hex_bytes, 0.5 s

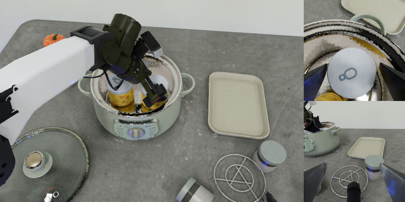R 261 465 132, -26 20 95, 96 12 24, 89. L 9 491 416, 52 82 25, 44 -1 -90, 87. Camera 605, 0 80 60, 100 0 0

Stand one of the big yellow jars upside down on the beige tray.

80080080080080080000081080C7F47E47FA8139DA
